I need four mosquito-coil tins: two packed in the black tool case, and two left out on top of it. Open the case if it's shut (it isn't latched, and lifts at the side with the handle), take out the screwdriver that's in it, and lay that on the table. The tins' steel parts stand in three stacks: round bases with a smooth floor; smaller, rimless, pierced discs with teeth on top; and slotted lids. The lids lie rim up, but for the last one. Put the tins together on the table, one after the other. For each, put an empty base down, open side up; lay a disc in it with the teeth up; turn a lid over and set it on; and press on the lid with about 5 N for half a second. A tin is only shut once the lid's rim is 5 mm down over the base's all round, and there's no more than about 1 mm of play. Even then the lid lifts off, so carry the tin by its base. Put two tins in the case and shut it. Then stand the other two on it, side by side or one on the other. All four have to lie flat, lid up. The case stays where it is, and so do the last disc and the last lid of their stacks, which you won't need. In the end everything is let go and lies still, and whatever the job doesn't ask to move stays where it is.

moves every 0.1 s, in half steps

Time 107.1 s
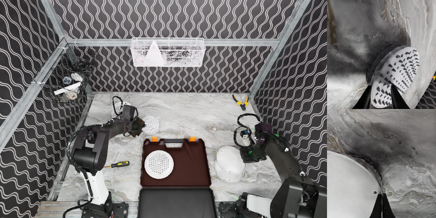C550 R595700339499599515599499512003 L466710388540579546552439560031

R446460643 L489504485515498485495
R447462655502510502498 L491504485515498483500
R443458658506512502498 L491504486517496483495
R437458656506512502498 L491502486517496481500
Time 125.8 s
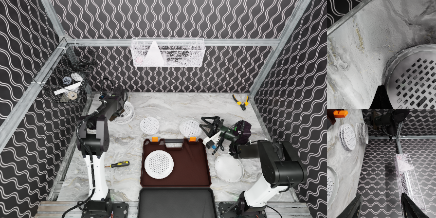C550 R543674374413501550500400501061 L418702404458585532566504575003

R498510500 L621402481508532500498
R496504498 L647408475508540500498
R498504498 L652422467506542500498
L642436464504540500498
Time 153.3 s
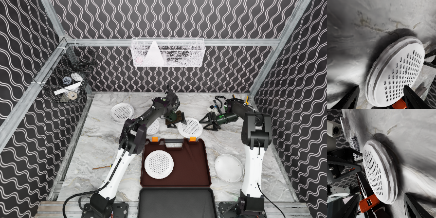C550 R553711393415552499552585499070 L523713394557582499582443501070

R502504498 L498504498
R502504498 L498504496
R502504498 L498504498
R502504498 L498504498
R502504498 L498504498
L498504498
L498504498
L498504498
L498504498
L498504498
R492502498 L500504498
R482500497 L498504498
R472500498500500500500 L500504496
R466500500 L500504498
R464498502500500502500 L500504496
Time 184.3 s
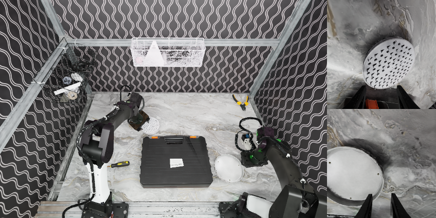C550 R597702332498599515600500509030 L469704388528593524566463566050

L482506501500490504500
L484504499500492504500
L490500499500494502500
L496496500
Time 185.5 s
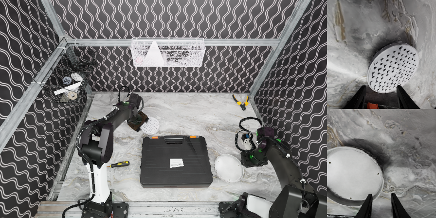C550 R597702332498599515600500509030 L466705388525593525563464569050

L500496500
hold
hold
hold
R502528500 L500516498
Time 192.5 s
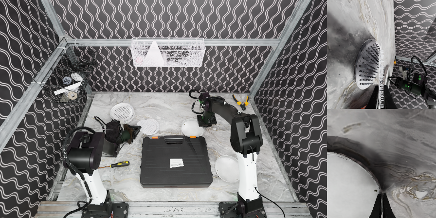C550 R557716393501599510600498509004 L462703384563534569520406528011

R481464511510500505497 L506450506514506497500
R487468511508500506497 L506454508514506497500
R492478508506500504497 L505464510514504499500
R496490508 L503478510510502499500
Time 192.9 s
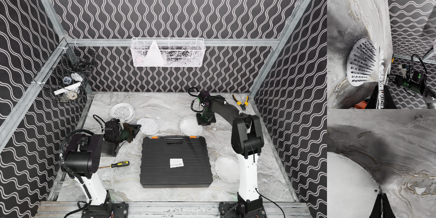C550 R555712394500599514600499509004 L463699383565531569519405525011

R496496506 L501484510508500500500
R498498504 L499486510508500500500
L498488508506500500500
L498492506
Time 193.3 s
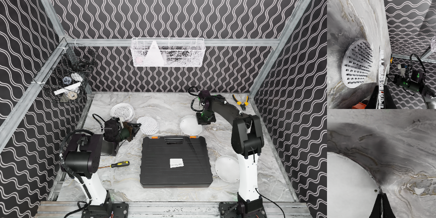C550 R555711395500599515600499509004 L463697384566529569519404522011

L500498502
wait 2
L500504498
L500504498
L500504498
L500504498
L500504498
L500504498
L500504498
L500504498
R498518502 L500504498
R496532502
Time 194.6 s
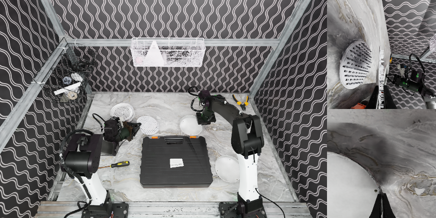C550 R554711395499599515600499509004 L463697385566529570519404522010

R498538502 L500504498
R498546498
R500544492494500498497
R501542490494500498497
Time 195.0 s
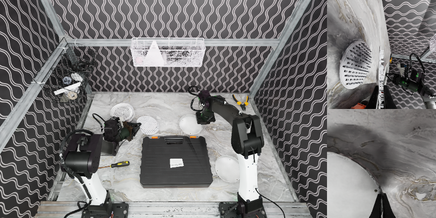C550 R554712397499598519600500509004 L463697385566529570519404522010

R501540488492500498517
R501538486492500496517
R501534488492500496513 L524480503498508502500
R503534486490500497500 L548456505496516504500
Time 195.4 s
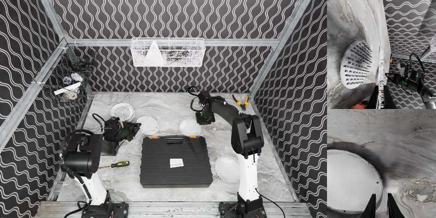C550 R554713397498598519600500509019 L463697385566530569519405523010

R503516486490500497500 L585428511494528506500
R503492488492500498500 L613402517497538510500
R501446488498496498500 L641426516495550512500
R500408492504490498500 L657466509487556517500
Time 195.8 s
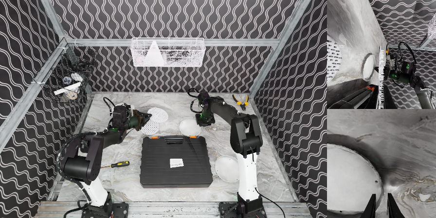C550 R554714395499599514600499509019 L482680390577529556525404515010

R495364480524462497506 L664508502481560521500
R490326465542432496506 L664540500475560524500
R485314453558410493508 L652558495477558525500
R480322461568400492505 L642560494481558523500
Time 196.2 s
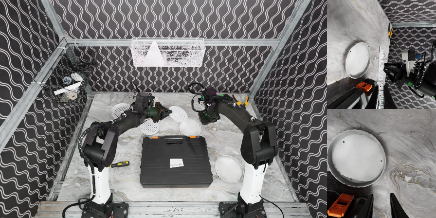C550 R554694388495596529593494536028 L509681394587539530538408511010

R478364467572396490508 L618562489487550521500
R476402469571394488505 L597564486489544519500
R472426472575396486508 L555552479489530515500
R471424476583396487505 L525534478491518511500
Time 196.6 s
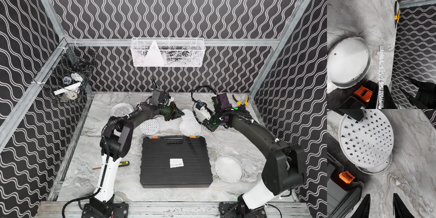C550 R552684379479585548565475572038 L524688395588546512546411506010

R471420480592400491508 L505520478492510506500
R471414480598402492506 L503510484496508502500
R469412478604404494509 L503506490498506500500
R466412472608406494506 L503504490498506500500
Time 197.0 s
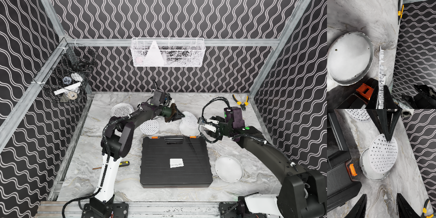C550 R550680372456565561528445579048 L524689393587548509547412506010

R464412468612410495508 L504504492498506500500
R464414462616414499505 L504504494
R466418460612424501507
R467420458606432504500
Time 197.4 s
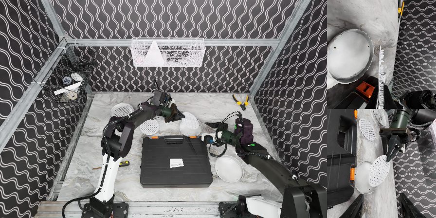C550 R547677365432538562503416555057 L524689392588548507547412505010

R470422462599444506505 L500504502
R476424463593452509500 L500504502
R480434465581462509500
R486444467573468508500
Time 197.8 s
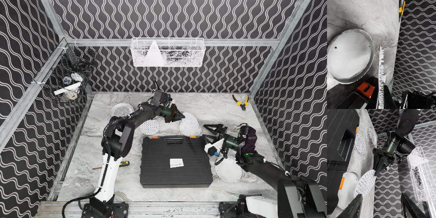C550 R544674360418514555499403523061 L524690392587548507548412506010

R491446477556478507500
R495448484542486503500
R500454492530492502500
R502466494520496501500
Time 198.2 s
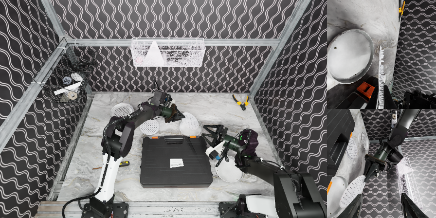C550 R542669358413504550500400507061 L524690392588548507548412506010

R504476496514498501500
R504482498510500499500
R504486500508502500500
R502490500
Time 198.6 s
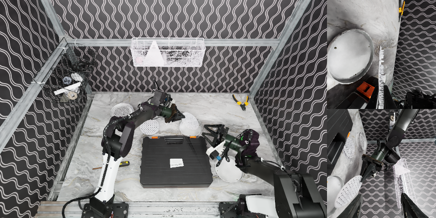C550 R543668358413502549500400504061 L524690392588548507548412506010

R502492500
R502496500
hold
hold
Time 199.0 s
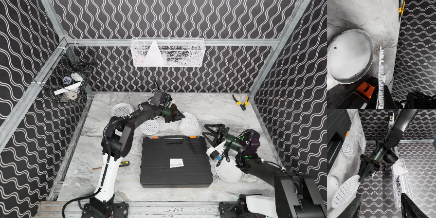C550 R543667358413501550500400501061 L524690392588548507548412506010

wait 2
L512524507
L525550515
L529568518
L529574516
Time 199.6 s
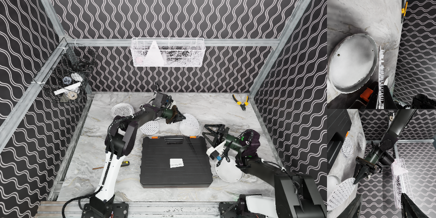C550 R543667358413501550500400501061 L527697394588548506548412506010

L523556509
L515532511
L507518512504496506507
L503520512505496514507
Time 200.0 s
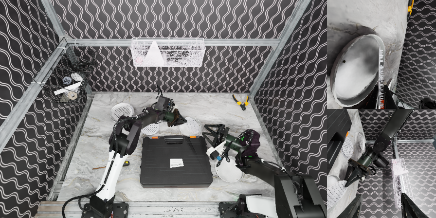C550 R543667358413501550500400501061 L529703395587548506548412506014

L498532508502496528513
L494548500498496538508
L484556493495498546507
L471564488491498551500
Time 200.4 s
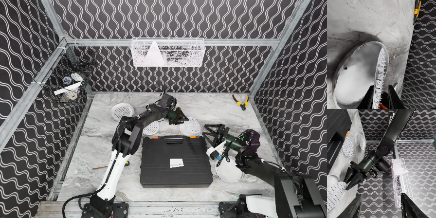C550 R543667358413501550500400501061 L530705397581559507558419504026

L459554484491498543500
L449544481490498535500
L445530479492498527500
L447512483495498520500
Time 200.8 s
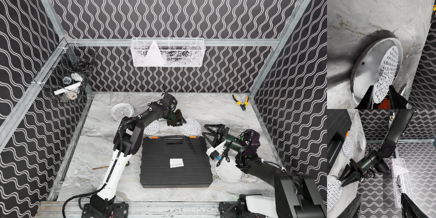C550 R543667358413501550500400502061 L527709395573568505568427506026

L443480487497498516500
L433452492499496512500
L400438502513488515500
L374432509527482516500
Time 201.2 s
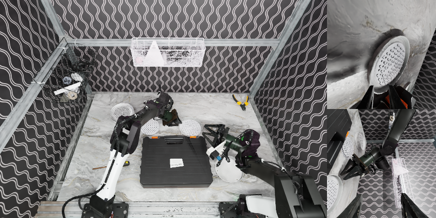C550 R543667358413501550500400502061 L517708394569573505572431509026

L339444520538474526500
L322458539548470533500
L313470549549470541500
L309478549547470547500
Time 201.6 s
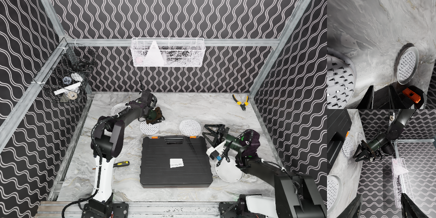C550 R543667358413501550500400502061 L491703398556578527580440509026

L306478548539470552500
L304478540533472556500
L302476536523472557500
L299478530518474559500
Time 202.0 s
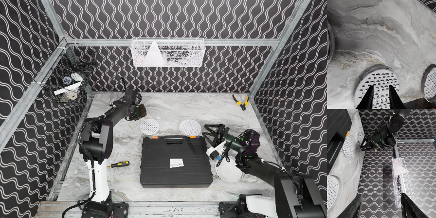C550 R543667358413501550500400502061 L463701406532583545589458514026

L299480524506474560500
L299478520497476558500
L301472522491476555500
L301488516483478553500
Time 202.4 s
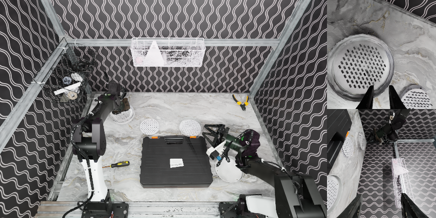C550 R543667358413501550500400502061 L434695414506585553594478525026

L328516498473480544500
L357530482466484536500
L414528473471490526500
L456520471477496517500
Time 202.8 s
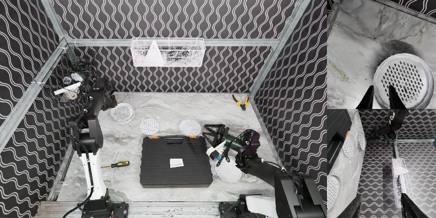C550 R543667358413501550500400502061 L414696417490589545594493534026

L480514469483498513500
L485510477489498511500
L485510481490498509500
L487510483490498509500
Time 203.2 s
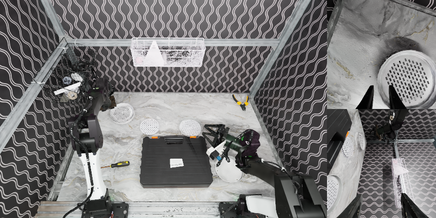C550 R543667358413501550500400502061 L413696415488590543594496534026

L489510485492498506500
L493508490494498504500
L496506494
L498504496
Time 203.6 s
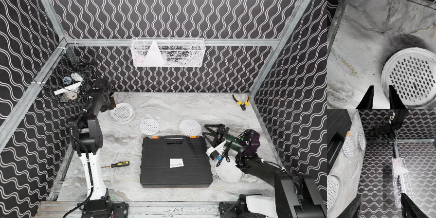C550 R543667358413501550500400502061 L411697413485591540594500534026

L500504498
hold
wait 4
L502530500
L502556500
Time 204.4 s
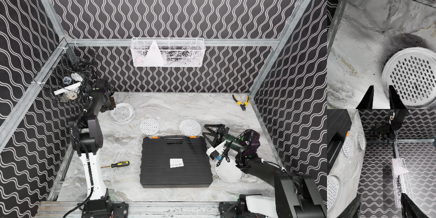C550 R543667358413501550500400502061 L411697413485591539594500534026

L502568500
L500560506
L499540514508500500500
L499524516510500499500
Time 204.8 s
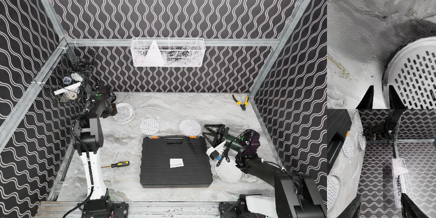C550 R543667358413501550500400502061 L411709411486592536594501534026

L499510516510500499500
L501502514508500500500
L501500510
L502502506
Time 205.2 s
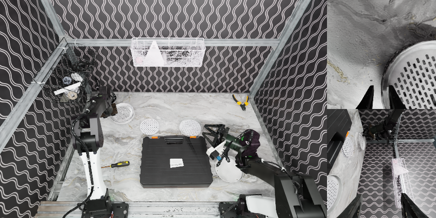C550 R543667358413501550500400502061 L411710412485591539594501534026

L500502504
L502502504
hold
hold
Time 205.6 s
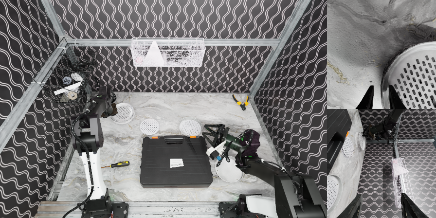C550 R543667358413501550500400502061 L411710413485591539594500534026

hold
hold
hold
hold
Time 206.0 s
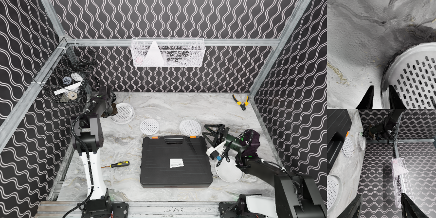C550 R543667358413501550500400502061 L411710413485591540594500534026

R477498513 L502500500500500500474
R454498527 L502500500500500500474
R436498538 L500500500500500500490
R435490548
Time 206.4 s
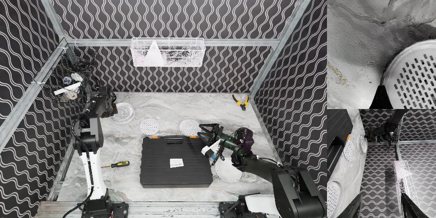C550 R536669360412503548499400505061 L411710413485591540594500534003

R460484540506504502500
R482482529508504502500
R495482516508504502500 L500474498
R495482510506502502500 L500448498
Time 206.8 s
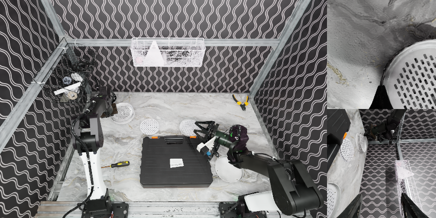C550 R533669363413504550499400505061 L411710413485591539594500534003

R492482508506500502500 L510422495
R492482508506500502500 L520400493502502500498
R492486506506500502500 L557396477504506500498
R494492504 L594394458506508502498
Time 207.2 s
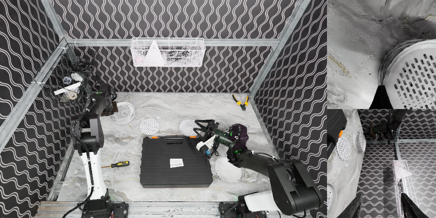C550 R533667364414502550499400502061 L415705411487592536595501533003

L621388447508510502498
L627390440508510502498
L617400441508506502498
L604410438506504502498
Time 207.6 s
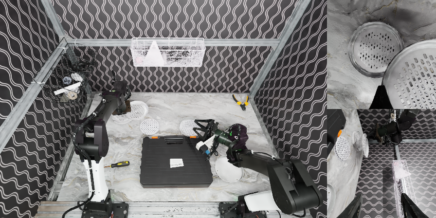C550 R532667364414501550500400502061 L439692403491592539597500522003

L600418434504502502498
L602416434504502504498
L604414432506502504498
L604410434506502502498
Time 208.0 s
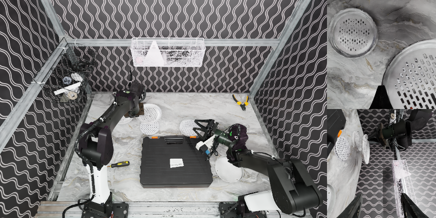C550 R532667364414501550500400502061 L459686393493593537599501515003

L600402438510500501498
L599394442512500499498
L599392440512500499498
L598394438510500499498
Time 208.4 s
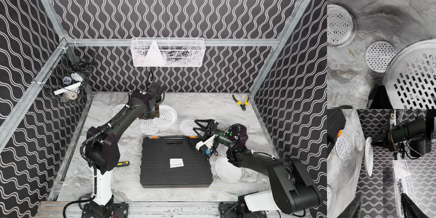C550 R532667364414501550500400502061 L479676384497592539600500509003

L581408445508498502498
L565430452504498504498
L526468468500494508498
L497488482498492508498
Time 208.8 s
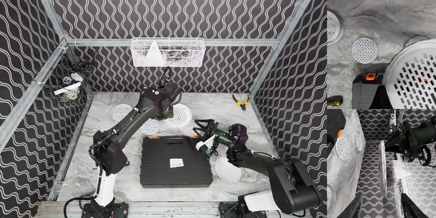C550 R532667364414501550500400502061 L494666378501591542600497504003

L478492493498490508498
L478486499502492506498
L482484503504492504498
L484482505506494504498
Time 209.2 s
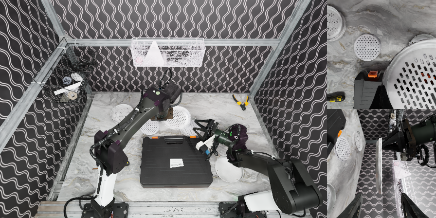C550 R532667364414501550500400502061 L492667376497592540600500506003

L486482505506494502498
L490484505504496502498
L492488502
L496492502
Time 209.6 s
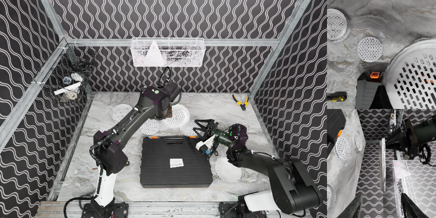C550 R532667364414501550500400502061 L491665377495591542600501508003

hold
hold
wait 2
R475496518502498498500
R452490535504498496500
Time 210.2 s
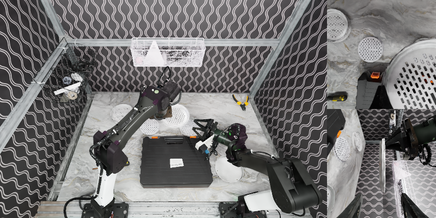C550 R530666365413501549500400502061 L491665377495591542600501509003

R438490544504500496491
R442498543504504496491
R468508530502506496495
R489510519500506496500
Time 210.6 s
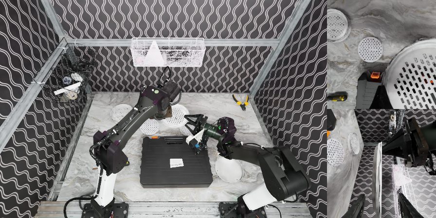C550 R521665371412501548499400500052 L491665377495591542600501509003

R503506510500506496460
R504502506502504498460
R504502504502502498466
R502494502506502498487
